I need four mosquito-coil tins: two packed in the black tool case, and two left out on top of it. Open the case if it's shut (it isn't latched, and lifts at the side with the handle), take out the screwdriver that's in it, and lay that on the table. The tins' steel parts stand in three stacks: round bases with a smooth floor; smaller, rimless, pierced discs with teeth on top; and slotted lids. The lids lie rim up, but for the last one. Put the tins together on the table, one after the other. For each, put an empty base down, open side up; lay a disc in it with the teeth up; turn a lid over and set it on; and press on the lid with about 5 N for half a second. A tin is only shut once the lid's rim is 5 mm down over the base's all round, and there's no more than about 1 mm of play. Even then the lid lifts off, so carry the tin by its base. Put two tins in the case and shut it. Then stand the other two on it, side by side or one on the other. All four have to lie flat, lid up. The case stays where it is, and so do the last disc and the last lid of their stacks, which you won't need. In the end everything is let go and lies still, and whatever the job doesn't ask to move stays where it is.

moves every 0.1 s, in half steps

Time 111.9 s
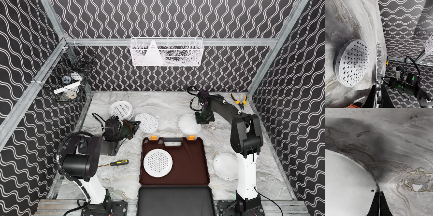C550 R555711394499599515600500508003 L464694384562529573518404523011

hold
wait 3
R498512502
R496528504
R496534504
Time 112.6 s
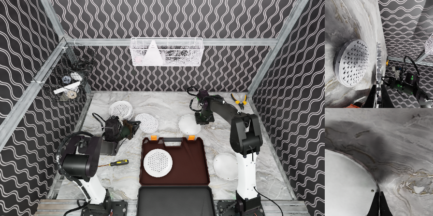C550 R555713394499599515600499508003 L464694384562529573518404523011

R496534502
R496522502
R496508504
R496500504504500500518
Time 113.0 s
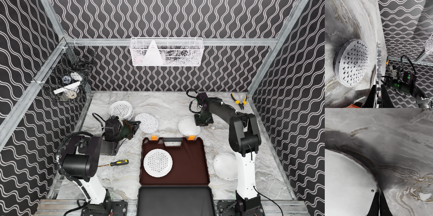C550 R554717394499599514600499508003 L464694384562529573518404523011

R496500502502500500518
R498500500502500500514
hold
R500482498
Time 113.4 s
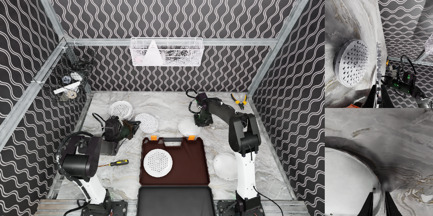C550 R554717394499599515600499509020 L464694384562529573518404523011

R500462500
R500434498506492500500 L524482503498506502500
R500406498512484499500 L548462505496514502500
R499400488530454498506 L589442509494524506500
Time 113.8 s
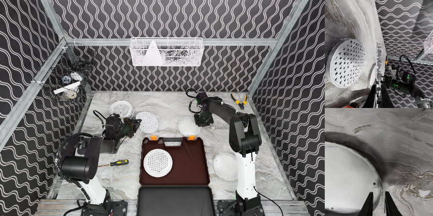C550 R554714393499599515599499512021 L467689386564528572519404521011

R499396482546430497506 L619440505488534509500
R501408476560410494508 L640474500481540513500
R494418492568400492505 L646510495475542516500
R488424505576396492508 L650542495471544520500
